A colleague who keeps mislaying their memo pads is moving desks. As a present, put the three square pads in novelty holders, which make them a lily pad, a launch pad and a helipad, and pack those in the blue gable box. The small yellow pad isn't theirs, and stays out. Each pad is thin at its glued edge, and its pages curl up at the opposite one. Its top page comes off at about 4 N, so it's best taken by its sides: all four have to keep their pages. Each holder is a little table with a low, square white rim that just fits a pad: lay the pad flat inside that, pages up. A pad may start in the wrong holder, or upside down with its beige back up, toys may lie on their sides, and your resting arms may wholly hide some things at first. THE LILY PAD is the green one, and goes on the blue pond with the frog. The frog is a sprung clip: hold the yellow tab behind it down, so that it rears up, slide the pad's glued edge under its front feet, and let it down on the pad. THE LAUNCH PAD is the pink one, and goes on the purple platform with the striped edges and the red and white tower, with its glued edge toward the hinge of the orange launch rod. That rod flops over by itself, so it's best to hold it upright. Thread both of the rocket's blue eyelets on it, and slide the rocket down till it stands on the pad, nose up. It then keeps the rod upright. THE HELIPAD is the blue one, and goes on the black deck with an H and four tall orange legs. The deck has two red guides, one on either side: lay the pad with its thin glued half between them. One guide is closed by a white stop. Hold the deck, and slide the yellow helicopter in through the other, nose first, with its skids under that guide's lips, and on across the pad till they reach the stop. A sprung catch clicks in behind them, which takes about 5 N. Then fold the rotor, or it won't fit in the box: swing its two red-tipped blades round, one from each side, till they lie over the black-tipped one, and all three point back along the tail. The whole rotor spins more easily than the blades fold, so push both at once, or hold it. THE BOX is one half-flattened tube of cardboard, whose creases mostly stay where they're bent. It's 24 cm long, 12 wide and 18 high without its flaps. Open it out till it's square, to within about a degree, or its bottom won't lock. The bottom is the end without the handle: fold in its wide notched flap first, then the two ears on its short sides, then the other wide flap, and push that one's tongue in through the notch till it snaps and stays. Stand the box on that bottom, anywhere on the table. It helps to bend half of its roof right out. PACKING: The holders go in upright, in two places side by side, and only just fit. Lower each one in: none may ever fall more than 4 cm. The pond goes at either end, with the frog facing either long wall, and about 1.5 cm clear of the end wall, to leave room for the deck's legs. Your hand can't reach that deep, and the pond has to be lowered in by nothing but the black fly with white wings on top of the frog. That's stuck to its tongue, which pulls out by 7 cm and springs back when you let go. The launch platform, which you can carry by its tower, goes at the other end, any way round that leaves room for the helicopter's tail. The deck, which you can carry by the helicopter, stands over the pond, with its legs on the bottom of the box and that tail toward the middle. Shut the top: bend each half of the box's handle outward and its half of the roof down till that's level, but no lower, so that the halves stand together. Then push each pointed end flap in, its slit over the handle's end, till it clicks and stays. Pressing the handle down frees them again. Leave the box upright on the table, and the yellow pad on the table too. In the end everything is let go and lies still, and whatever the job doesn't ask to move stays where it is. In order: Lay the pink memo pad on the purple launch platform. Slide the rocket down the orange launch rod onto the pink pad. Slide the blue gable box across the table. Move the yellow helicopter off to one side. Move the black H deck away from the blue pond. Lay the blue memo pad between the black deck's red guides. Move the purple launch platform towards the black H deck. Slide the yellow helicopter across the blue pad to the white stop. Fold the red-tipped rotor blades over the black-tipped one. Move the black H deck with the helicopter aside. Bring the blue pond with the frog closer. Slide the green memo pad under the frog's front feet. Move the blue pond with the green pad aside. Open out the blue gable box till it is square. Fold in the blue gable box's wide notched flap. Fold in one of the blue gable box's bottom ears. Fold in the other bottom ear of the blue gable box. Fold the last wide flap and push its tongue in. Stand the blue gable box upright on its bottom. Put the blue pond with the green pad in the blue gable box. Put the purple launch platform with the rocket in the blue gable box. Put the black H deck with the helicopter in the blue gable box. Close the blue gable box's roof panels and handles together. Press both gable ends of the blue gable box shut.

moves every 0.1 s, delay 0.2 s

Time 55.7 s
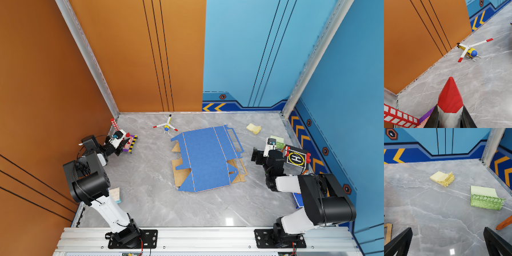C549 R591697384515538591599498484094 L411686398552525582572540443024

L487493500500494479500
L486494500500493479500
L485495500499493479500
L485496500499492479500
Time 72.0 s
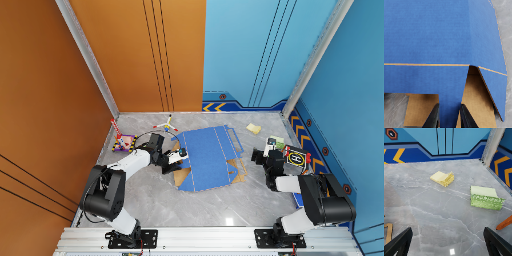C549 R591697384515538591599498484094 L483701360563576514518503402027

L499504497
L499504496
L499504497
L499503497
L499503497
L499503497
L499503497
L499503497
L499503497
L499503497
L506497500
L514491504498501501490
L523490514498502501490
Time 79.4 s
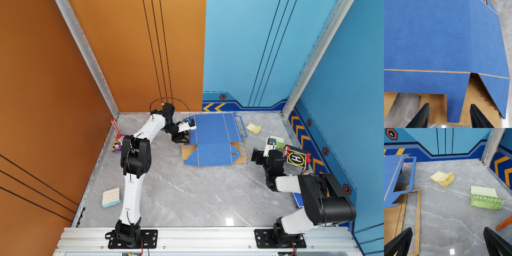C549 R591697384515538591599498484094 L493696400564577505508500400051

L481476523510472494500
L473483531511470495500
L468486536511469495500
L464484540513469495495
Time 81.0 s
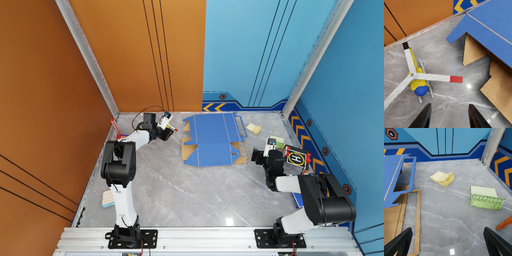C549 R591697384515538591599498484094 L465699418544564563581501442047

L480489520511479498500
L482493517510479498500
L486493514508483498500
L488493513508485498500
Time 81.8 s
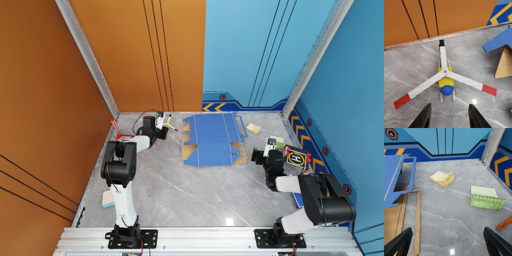C549 R591697384515538591599498484094 L457700423525558578595501469047

L494497508506488499500
L495495507506490500500
L496494506506493500500
L497494505505495501500
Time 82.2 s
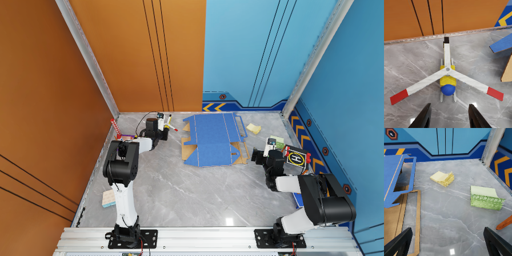C549 R591697384515538591599498484094 L457703424520557580597499477047

L497494505505496501500
L497494505505496501500
L497495505504496501500
L498495504504497501500
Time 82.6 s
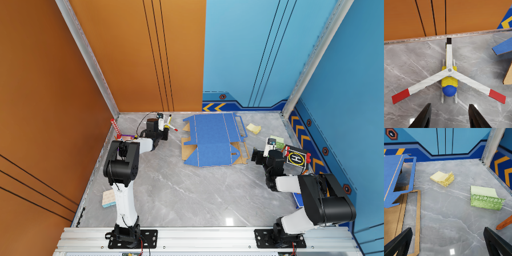C549 R591697384515538591599498484094 L456703424518556581598499479047

L498495504504497501500
L498495504504497501500
L498495504504497501500
L498495504504497501500
L498495504504497501500
L498496504503497501500
L499497503502498501500
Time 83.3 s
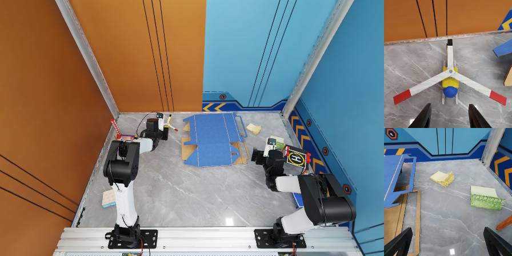C549 R591697384515538591599498484094 L456702425517555582598500480047

L499499502
L499499501
hold
hold
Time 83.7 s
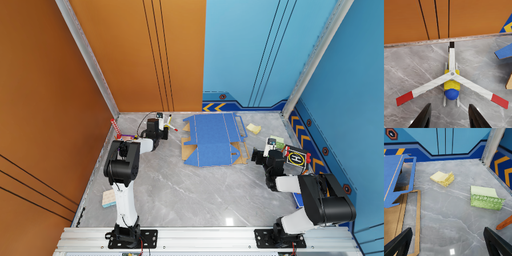C549 R591697384515538591599498484094 L456702425515554583598501481047

L503507507
L505514512
L505513512
L505507515
L504497517504500499500
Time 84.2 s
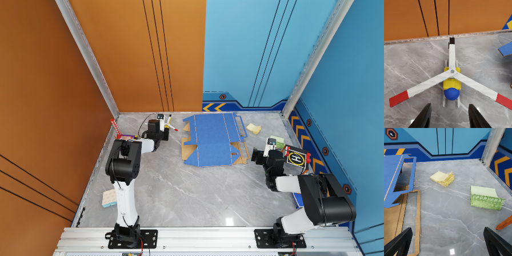C549 R591697384515538591599498484094 L456707426515555582598501482047

L504492519506500499500
L503494517505500499500
L503496514504500500500
L503495514504500500500
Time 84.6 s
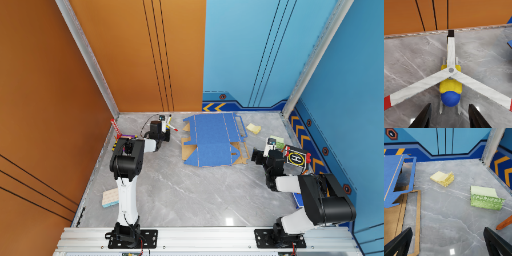C549 R591697384515538591599498484094 L457711428515556582598501482047

L503494513503500500500
L503494513503500500500
L503495513503500500500
L502495511503500500500
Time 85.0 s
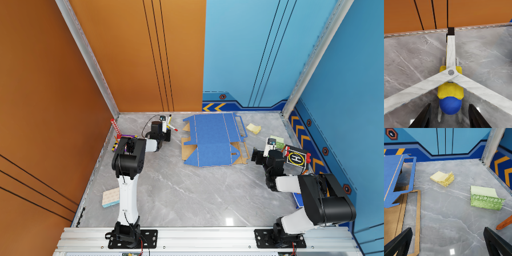C549 R591697384515538591599498484094 L458713430515555582598501482047

L502494509
L501491508
L501489508503500500500
L502489508503500500500
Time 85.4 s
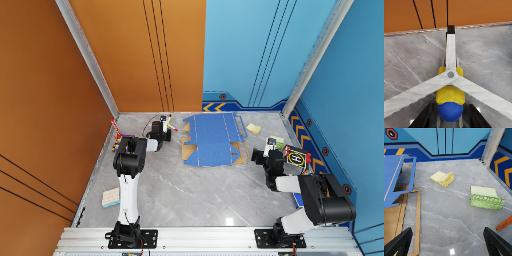C549 R591697384515538591599498484094 L458715431515556582598501482047

L502489508503500500500
L501490508503500500500
L501490508503500500500
L501490508503500500500
L501490508503500499500
L501490507
L501491506
L501493504
L501494504
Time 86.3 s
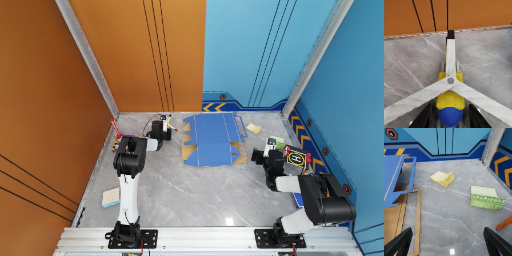C549 R591697384515538591599498484094 L458714433515554583598501482047

L501494504
L501494504
L501494504
L501494504
L501494504
L501496503
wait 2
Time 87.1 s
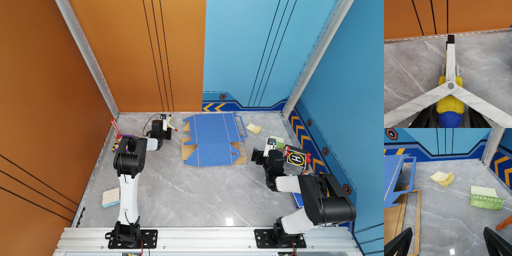C549 R591697384515538591599498484094 L458712434515553583598501482047

L500500500500500500495
L500500500500500500495
L500500500500500500490
L500500500500500500490
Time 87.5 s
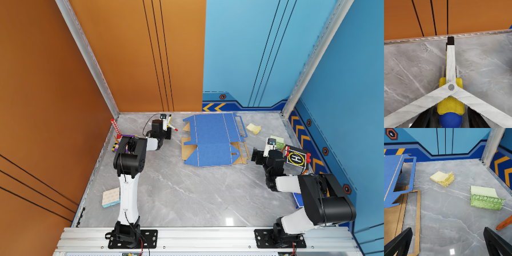C549 R591697384515538591599498484094 L458712434515553583598501482044

L500500500500500500490
L500500500500500500490
L500501500500500500490
L500500500500500500490
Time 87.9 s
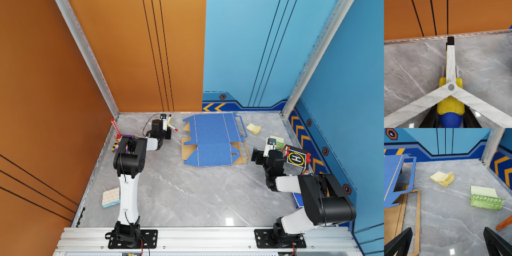C549 R591697384515538591599498484094 L458712434515553583598501482030

L500500500500500500495
L500500500500500500495
L500500500500500500495
L500500500500500500505
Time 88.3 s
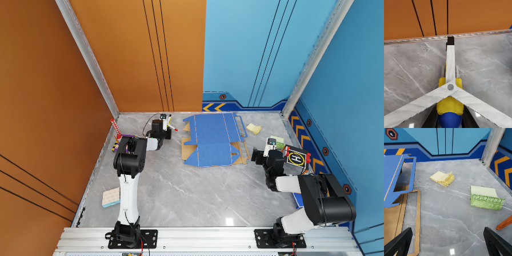C549 R591697384515538591599498484094 L458712434515553583598501482028

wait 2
R501482514498499498500 L500485499500502500500
R502464527496498496500 L500470499500503501500
R504446539494496493494 L505455493500511501500
R507441539492495490494 L510441487500519501500
R509459527487494489494 L519438478502522501500
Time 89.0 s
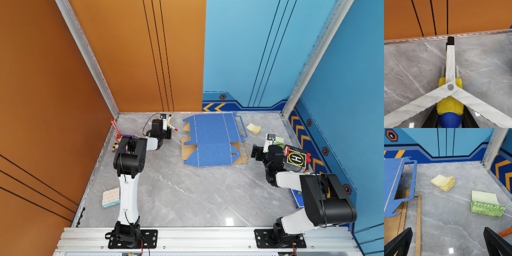C549 R591691390515538591599497485093 L459712434516554583598501481028

R509476516482494489500 L523443472503522500500
R509486511480494489500 L527457465502520501500
R505499505483495492500 L521478469499515501500
R506499503484494492500 L522490465497514502500
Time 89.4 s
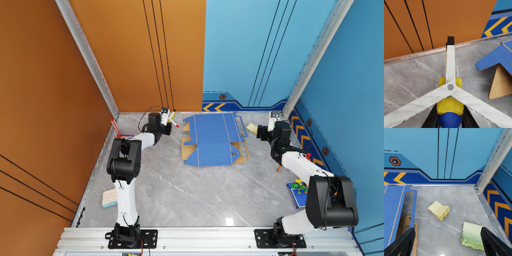C549 R595669403516538591598487488087 L464695430530552580593501464028

R508498501483493491500 L527492462498514501500
R511485506484492490500 L531489455498514501500
R508485505488493492500 L525483464500512501500
R507489501487492492495 L525479466502511500500
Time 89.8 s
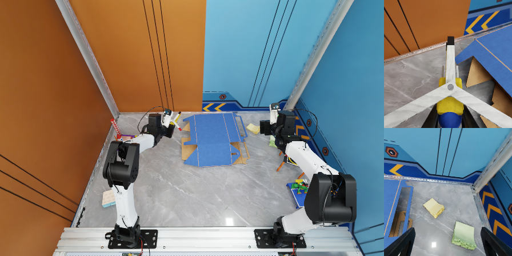C549 R597664405516547587597477494087 L470694421539554575589500453028

R507496497484491492495 L524482464502510500500
R510493498483491491500 L528487458500510500500
R508495497486492493500 L524487465501509500500
R507497493486491493500 L524486466502509500500
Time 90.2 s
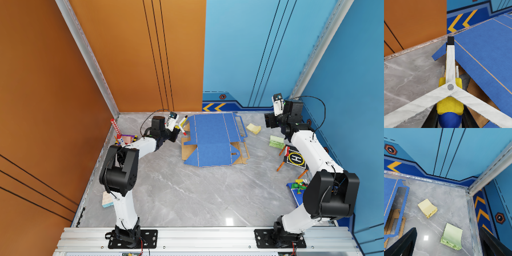C549 R601655408515553584595469502082 L479691412546554571584500445028

R507501491485490493500 L522488464501509500500
R509498492484490492500 L525490460501509500500
R507499492487491494500 L522488467502508500500
R506502490487490494500 L521489467502507500500
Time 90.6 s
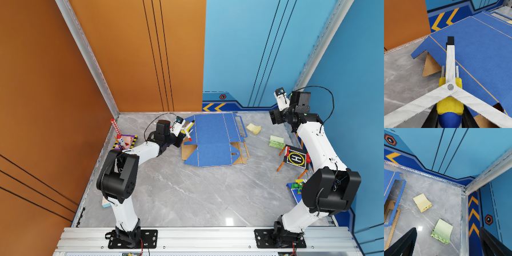C549 R604650408514559580592462512082 L487690403552554566579500439028

R506506487486489494500 L521490466502507500500
R508505488485489494500 L524491462502507500500
R506505489487490495500 L519490469502506499500
R505506487487489496495 L518489470503505499500
